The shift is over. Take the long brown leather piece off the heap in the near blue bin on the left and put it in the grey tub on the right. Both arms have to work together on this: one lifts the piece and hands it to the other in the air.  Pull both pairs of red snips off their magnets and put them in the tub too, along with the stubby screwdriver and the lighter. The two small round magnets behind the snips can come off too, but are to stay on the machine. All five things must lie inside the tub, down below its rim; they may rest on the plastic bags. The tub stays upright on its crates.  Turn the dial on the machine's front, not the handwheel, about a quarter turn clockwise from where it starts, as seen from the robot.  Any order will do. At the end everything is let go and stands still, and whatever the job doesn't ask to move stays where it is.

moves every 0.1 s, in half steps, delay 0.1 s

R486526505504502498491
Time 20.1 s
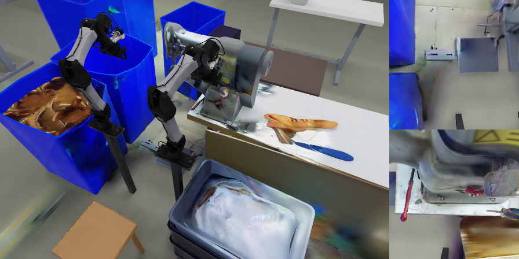C548 R516682489523587543589499455092 L393682547523588541589498454092

R473552509509506495491
R461566511515508491495
R465552516524512485491
R477540523529516482491
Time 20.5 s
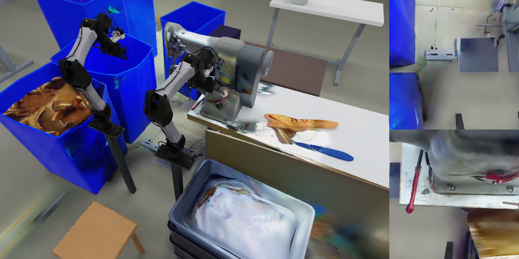C548 R508696489521588542590500456080 L393682547523588541589498454092

R484540528531518483495
R484544531529518485490
R482544529531520483490
R482540529531520483495
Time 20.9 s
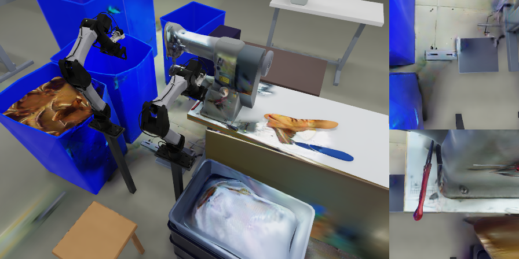C548 R501708491527584548589499453066 L393682547523588541589498454092

R482540529532520484491
R487540530532522484491
R485540529532522484495
R488540531534522486493
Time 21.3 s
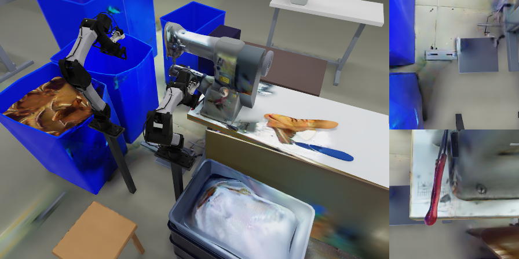C548 R494721493532579553587497451057 L393682547523588541589498454092

R492540537535524487493
R498530536534522488500
R512528547530520490500
R523526555526518492500
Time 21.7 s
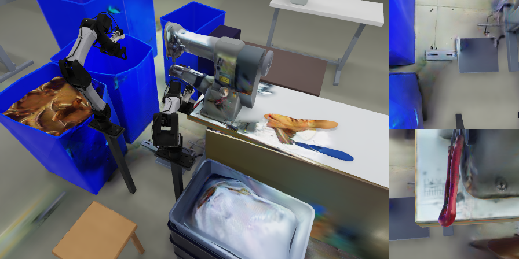C548 R490732495538572557585497447051 L393682547523588541589498454092

R523516548522516494500
R526508545522512494500
R530498543521510496500
R533500543518508496500
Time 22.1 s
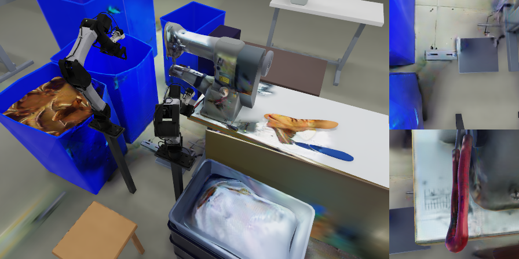C548 R492738501542570558582499443051 L393682547523588541589498454092

R526498532514506495500
R518498529511500496500
R515498527508498496500
R515502524507498498500
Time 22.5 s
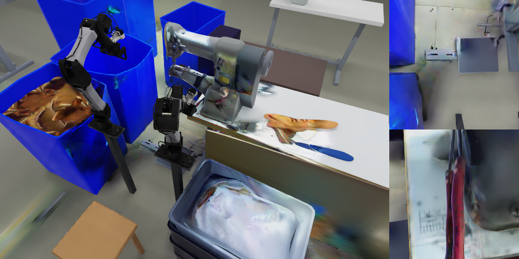C548 R496740504544567559580500441051 L393682547523588541589498454092

R511504521505498496500
R511504521507498498500
R513504520
R514504518
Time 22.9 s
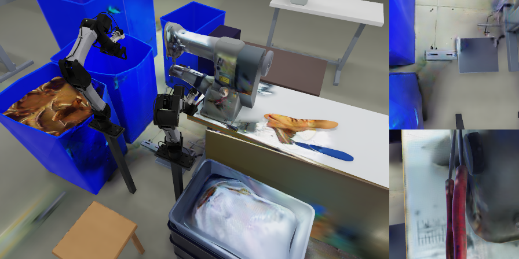C548 R497742506544567560580500441051 L393682547523588541589498454092

R508500516
R504498511
R503496510
R502496507
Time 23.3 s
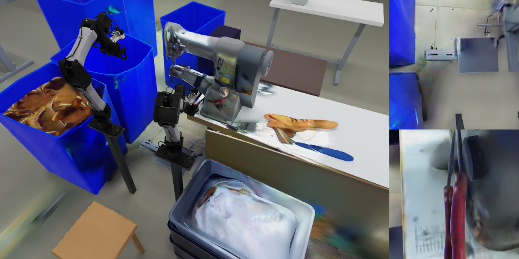C548 R498742508544566560580500441051 L393682547523588541589498454092

R504496505
R504496505
R503498502
hold
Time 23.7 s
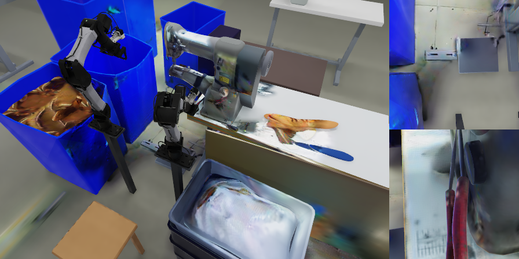C548 R498742508544566561581501441051 L393682547523588541589498454092

hold
hold
hold
R500500500500500500494
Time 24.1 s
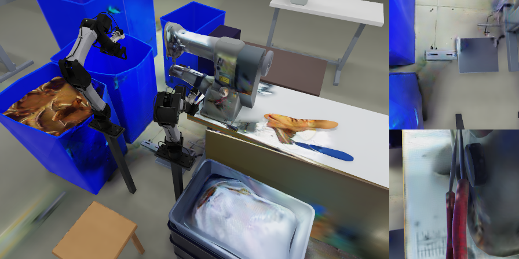C548 R498742508544565562581501441051 L393682547523588541589498454092

R500500500499500502494
R500500500499500502488
R500500500500500500488
R500500500498500499488
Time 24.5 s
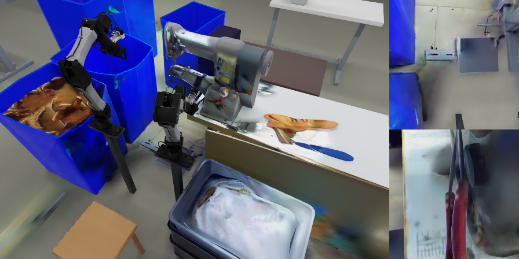C548 R498742508544565562581501441036 L393682547523588541589498454092

R500500500498500499488
R500500500498500499488
R500498500500500500488
R500498500500500500488
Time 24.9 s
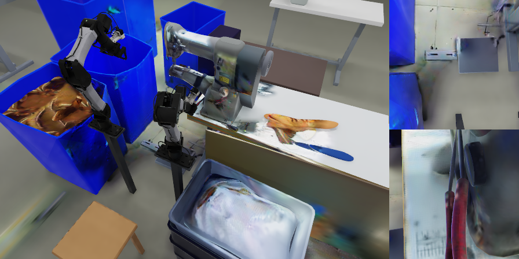C548 R498742508543566562581501442019 L393682547523588541589498454092

R500498500498502499489
R504498498498502499491
R504498498498502499494
R504498498498502499494
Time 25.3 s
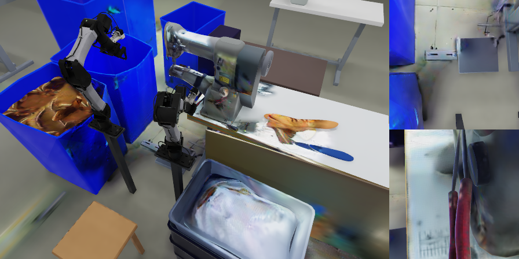C548 R498742509543566562581501442016 L393682547523588541589498454092

R484494498498502499504
R465492496
R455484470494494501500
R445478443488482506500
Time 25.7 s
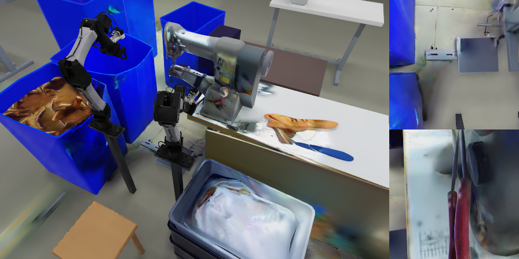C548 R495742508544566561581500442016 L393682547523588541589498454092

R452474431487478507500
R467482419483478509500
R464502409476472512500
R462506402472468514500
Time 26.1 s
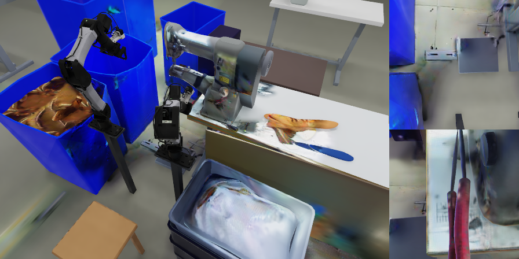C548 R490735499536568563587500451016 L393682547523588541589498454092

R481504400473476515500
R498504400472484516500
R509496403474490518500
R497492435481488515500
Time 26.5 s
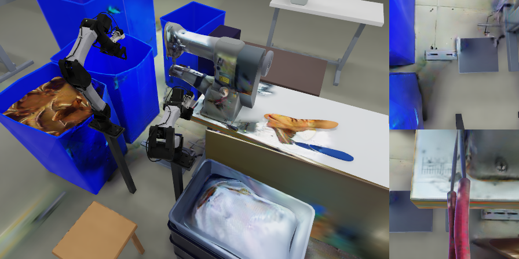C548 R492734484531577556588499453016 L393682547523588541589498454092

R503486447488494516500
R517484452491500515500
R539478446492510517500
R524476465499502512500
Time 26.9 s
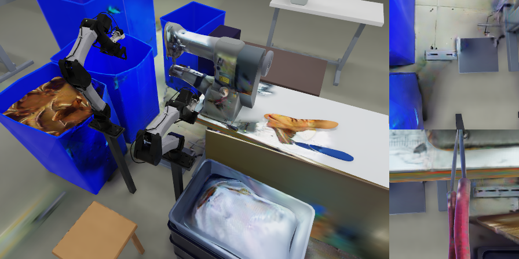C548 R500731473532582547583499444016 L393682547523588541589498454092

R521476473500500513500
R524480475500500513500
R544474466499510514500
R530476480503504510500
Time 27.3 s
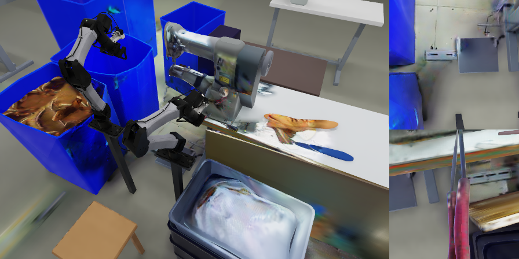C548 R508729465534585539576500435016 L393682547523588541589498454092

R529476485504500508500
R535474481504504508500
R552470469503512510500
R538474484505508506500
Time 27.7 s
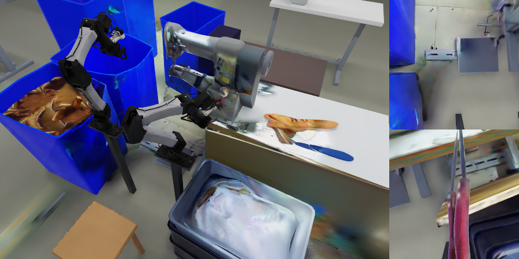C548 R516726459534588532568500427016 L393682547523588541589498454092

R536476482504506505500
R540478478504510505500
R557470465504516505500
R544474478506512502500
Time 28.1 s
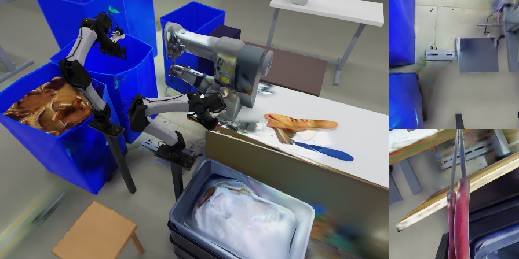C548 R525724452534590526560500420016 L393682547523588541589498454092

R541480476506510502500
R542482469504514501500
R557476455503520500500
R545480471503514500500
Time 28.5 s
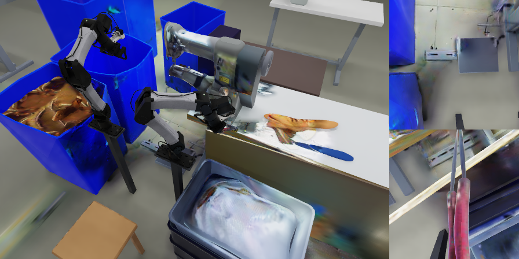C548 R533723445534592520551500414016 L393682547523588541589498454092

R544486466501514498500
R547488455498516496500
R559490439496522495500
R548488457498516493500
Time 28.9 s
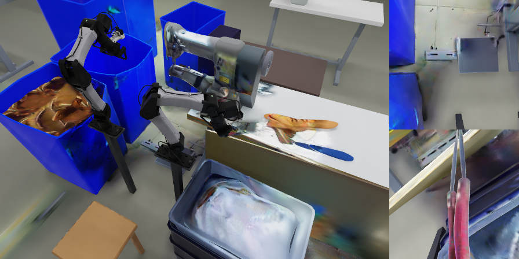C548 R539723437533593514541499409016 L393682547523588541589498454092

R549490452496516489500
R551492446495516486500
R561496431494522485500
R553494447495516486500
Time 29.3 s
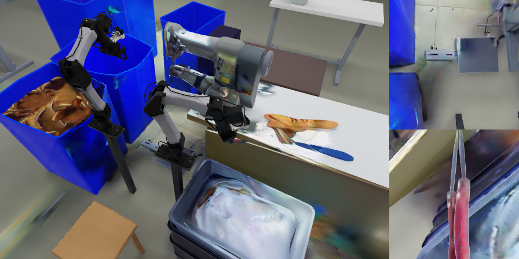C548 R544725428534594507531496405016 L393682547523588541589498454092

R551496446495514484500
R550496438493514482500
R554502423492518481500
R545502441493514482500
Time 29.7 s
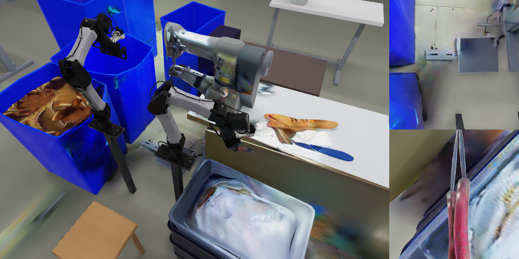C548 R549727418538593499521491403016 L393682547523588541589498454092

R542506442492512481500
R539512436492512481500
R537526422491514483500
R528528441494510488500
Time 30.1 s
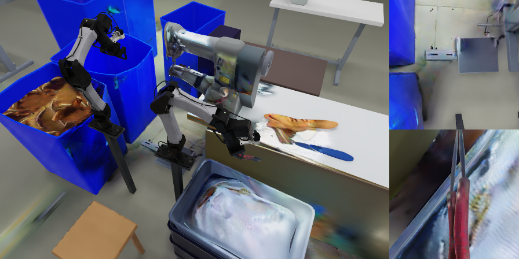C548 R553728407543590491511485402016 L393682547523588541589498454092

R527528442494510485500
R530526438492510481500
R531534423490514480500
R528528441492510484500
